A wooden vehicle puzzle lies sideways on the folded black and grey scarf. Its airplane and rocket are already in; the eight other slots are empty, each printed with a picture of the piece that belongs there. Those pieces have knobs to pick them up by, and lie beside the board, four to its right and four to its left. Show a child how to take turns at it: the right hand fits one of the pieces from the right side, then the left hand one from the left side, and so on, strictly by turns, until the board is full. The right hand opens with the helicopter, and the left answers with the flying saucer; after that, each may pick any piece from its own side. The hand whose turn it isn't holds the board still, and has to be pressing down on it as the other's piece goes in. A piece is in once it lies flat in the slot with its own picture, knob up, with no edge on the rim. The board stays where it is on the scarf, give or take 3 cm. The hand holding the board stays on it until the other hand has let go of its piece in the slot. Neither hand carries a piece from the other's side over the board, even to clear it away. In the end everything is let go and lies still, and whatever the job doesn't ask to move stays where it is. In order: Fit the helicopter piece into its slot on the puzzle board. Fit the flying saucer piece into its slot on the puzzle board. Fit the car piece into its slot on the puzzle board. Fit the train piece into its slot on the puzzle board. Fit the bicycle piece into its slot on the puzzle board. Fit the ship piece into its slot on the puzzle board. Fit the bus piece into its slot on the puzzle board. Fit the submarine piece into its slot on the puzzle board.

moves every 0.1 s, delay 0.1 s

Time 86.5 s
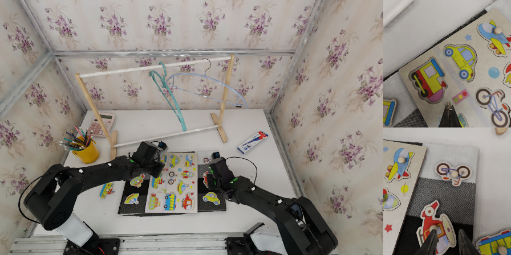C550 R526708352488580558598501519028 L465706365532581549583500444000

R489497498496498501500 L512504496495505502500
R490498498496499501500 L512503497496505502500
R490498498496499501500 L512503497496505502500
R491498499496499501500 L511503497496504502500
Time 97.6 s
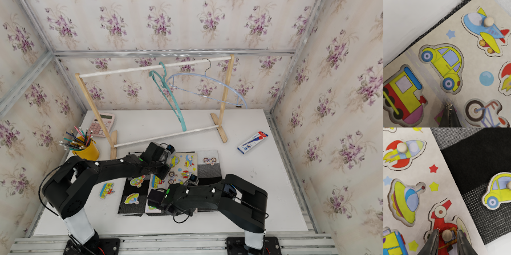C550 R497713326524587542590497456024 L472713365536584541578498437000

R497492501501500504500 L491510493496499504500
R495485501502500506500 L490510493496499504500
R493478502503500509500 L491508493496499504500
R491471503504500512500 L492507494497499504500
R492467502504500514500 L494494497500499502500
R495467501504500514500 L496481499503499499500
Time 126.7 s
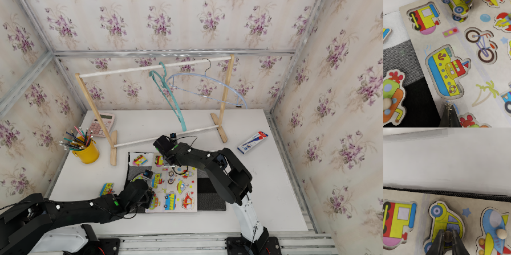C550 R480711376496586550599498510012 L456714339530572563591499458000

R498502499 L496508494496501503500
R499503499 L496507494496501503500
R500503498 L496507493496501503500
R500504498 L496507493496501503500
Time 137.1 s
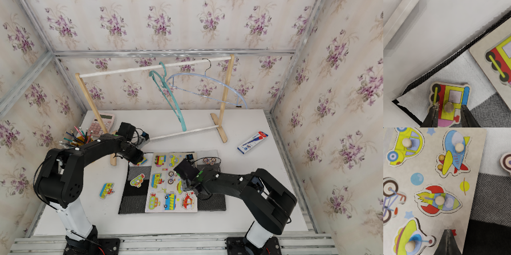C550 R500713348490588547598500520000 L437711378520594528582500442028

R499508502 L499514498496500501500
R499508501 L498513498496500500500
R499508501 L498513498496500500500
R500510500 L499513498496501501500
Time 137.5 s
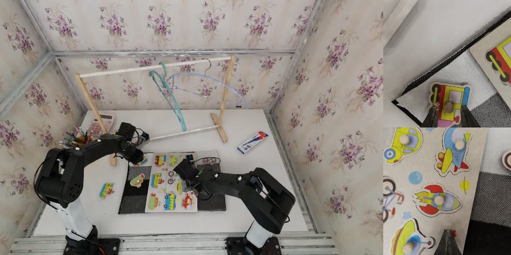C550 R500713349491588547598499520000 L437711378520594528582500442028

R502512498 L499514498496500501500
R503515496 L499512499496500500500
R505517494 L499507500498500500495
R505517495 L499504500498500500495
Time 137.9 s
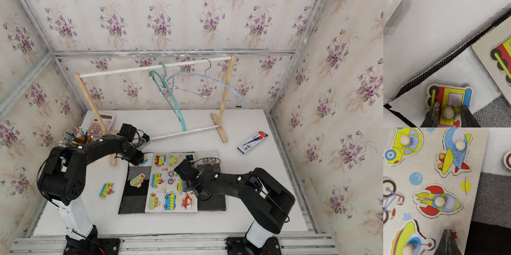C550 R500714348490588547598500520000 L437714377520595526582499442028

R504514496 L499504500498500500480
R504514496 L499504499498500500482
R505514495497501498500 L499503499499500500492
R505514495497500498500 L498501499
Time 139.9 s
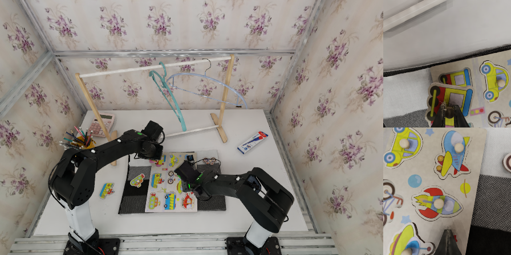C550 R500715350489586550598501520000 L458704377508594534599497485012

R506512491495500497500 L512508503502480501490
R506511491495500497500 L509508500502483502490
R506511491495500497500 L504507501502486502490
R506511491495500497500 L502506502502487502490
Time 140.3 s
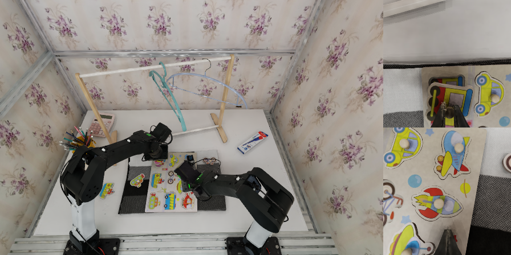C550 R500715350489586551598501520000 L462707377502594534600497503012

R506511491495500497500 L501503502502490502490
R506511491495500497500 L501504502501493502490
R506511491495500497500 L499505501501496503490
R506511491495500497500 L498507500500497504490
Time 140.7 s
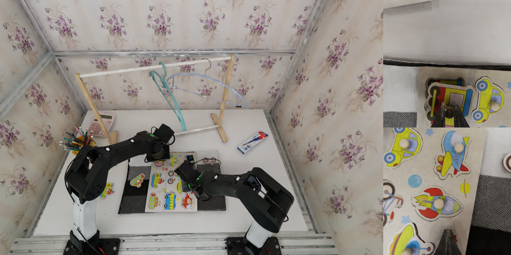C550 R500715350489586551598501520000 L463709378500594534599497510012

R506511491495500497500 L498506500500498504490
R506511491495500497500 L498503500501498504490
R506511491495500497500 L499500501502498503490
R506511491495500497500 L499499501502498503490
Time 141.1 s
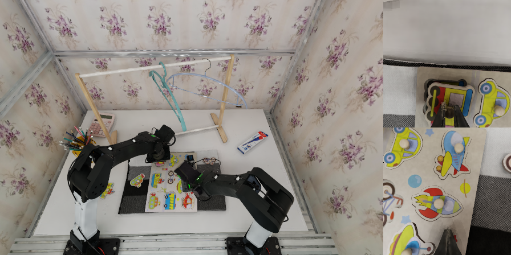C550 R500715350489586551598501520000 L463711378499594533599498511012

R506511491495500497500 L499499500502499503490
R506511491495500497500 L499499500502499503490
R506511491495500497500
R507511491495500497500
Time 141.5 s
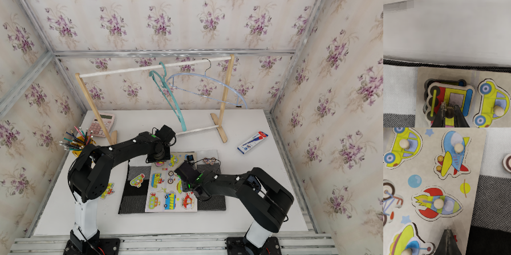C550 R500715350489585551598501520000 L463711378497594534599499511012

R507512490494500497500
R506512490494500497500
R506511490494500497500
R506511490494500497500
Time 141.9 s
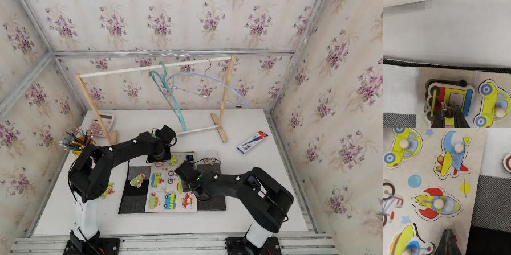C550 R500715350489585551598501520000 L463710378496594535599500512012

R507511490494500497500
R506512490494500497500 L497501502499497499490
R506511490494500497500 L494502503499495499490
R506511490494500497500 L494502504499494499490
R507511490494500497500 L495502502499495499490
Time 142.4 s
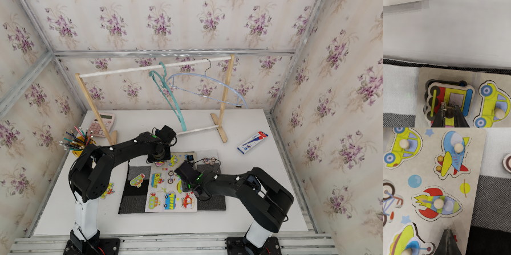C550 R500715350489585551598501520000 L463711378495594535599500514012

R507511490494500497500 L495501502500496499490
R507511490494500497500 L496501502
R506512490494500497500 L496501502
R506512490494500497500 L495502501
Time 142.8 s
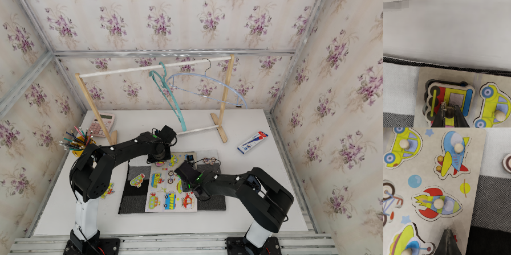C550 R500715350489585551598501519000 L463711378495594534599499516012

R506511490494500497500 L495502501499499501490
R507511490494500497500 L495503500
R506511490494500497500 L495503501
R507511490494500497500 L496502501
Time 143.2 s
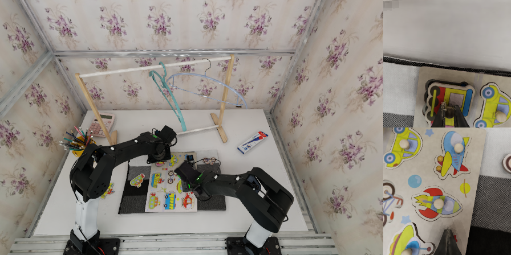C550 R499715350489585551598501519000 L463712378495594534599500516012

R506511490494500497500 L496501502
R507511490494500497500 L496502501
R506511490494500497500 L495503501
R507512490494500497500 L495504501499499501490
R507512490494500497500 L495505500
R507511490494500497500 L495505500
R506511489494499497500 L496503501
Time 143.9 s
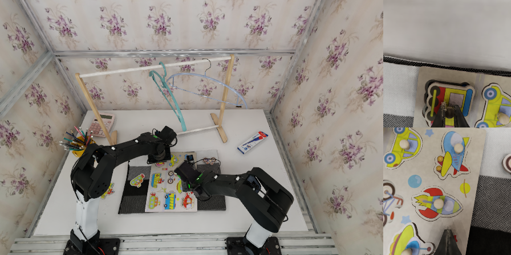C550 R499715350489585551598501519000 L463712378494594534599500517012

R506511489494499497500 L496503501
R506512489494499497500 L496503501
R507512490494500497500 L496503501
R507511490494500497500 L496502501
R507511490494500497500 L497502501
R507511489494499497500 L498502500
R506511489494499497500
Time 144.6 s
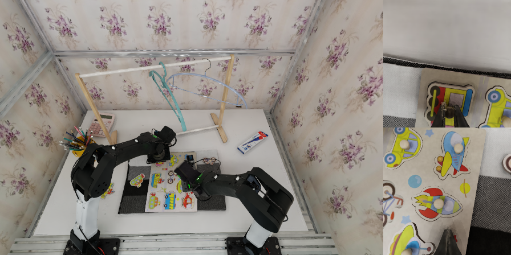C550 R499715350489585551598501519000 L462713378493594533598501518012

R506512489494499497500
R507512489494499496500
R507512489494500496500
R507511489494500497500
R507511490494500497500 L500500499499501500515
R507512489494500497500 L500501499499501500515
R507512489494500497500 L500499499500501500513
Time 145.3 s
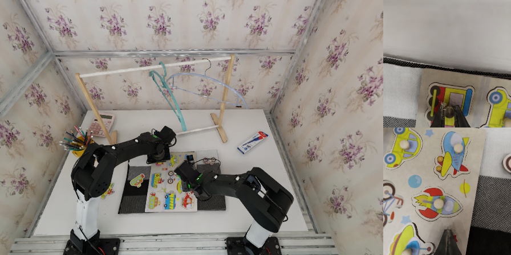C550 R499715350489585551598501519000 L461713378493594533598501518019

R507511489494500497500 L501498499
R507511489494500497500 L501491500501500498500
R507511489494500497500 L501484500503500497500
R507510490494500497500 L502476501505501496500
R506509491495500497500 L502469502506501495500
R504496494498500501500 L502462501507501494500
R502483497500499504500 L502460501508500494500
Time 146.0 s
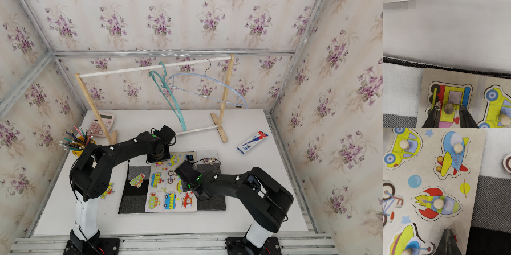C550 R499715350489585551598501519000 L462711379495594535598499518025

R502468496504499508500 L501466492508503495500
R500454496507499511500 L501472483507506497500
R500452504506503511514 L502478469508512499492
R501457512504506508508 L505479464511516499492
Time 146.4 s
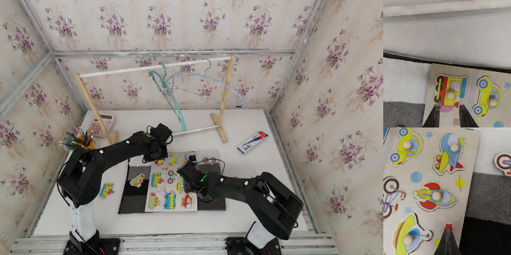C550 R501710348486584553598504520001 L460704376498592540599495516024

R502471512501506504505 L509480470511515498495
R504474516499509503500 L510481471512514497495
R507475518498511503505 L511482473513513496495
R511475522497514503505 L508487464512514497500
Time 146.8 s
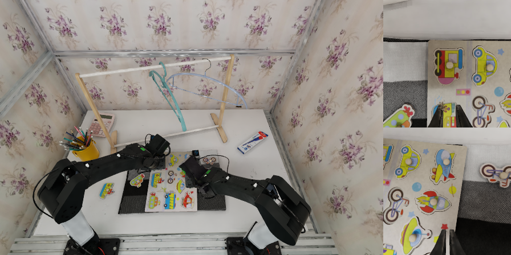C550 R503704351488584553599505514007 L461702363503589545600495502015

R515479524496515502509 L510488461512514497500
R517483525495515502506 L511488463513514495500
R518486526495515502500 L510490463513514495500
R518489526495515503507 L509493463512514495493
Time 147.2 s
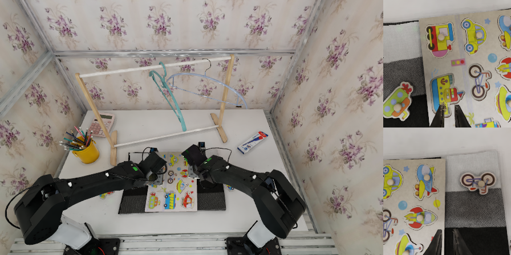C550 R509702359497587549600504498016 L461702349511586551599495487014

R517491525496515503507 L509494463512513495493
R517493526496515503500 L509496463512513494500
R510491519498510503500 L508495477510509494500
R508493518498510504506 L507496480509508494496
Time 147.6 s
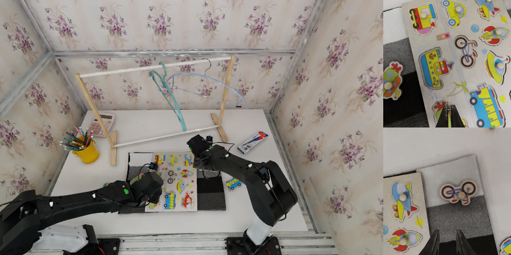C550 R516704366506590542598502482022 L462703335520581555596496472004

R507494517498510504506 L509496482509507493500
R507495520498511504500 L507499478509508494500
R507494519499510504500 L508498478508507493500
R504491514501508504500 L507495487506504493500
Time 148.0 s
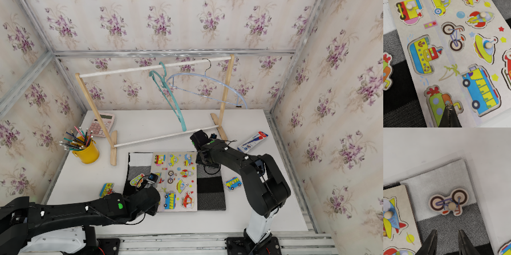C550 R520707370510592537596500473027 L463706327526578557592496462000

R501491512501506504500 L506495492506503493500
R500492512501506504500 L506496494505502493500
R500493513502506504500 L505497493505503494500
R500493513502505504500 L506497493504503494500
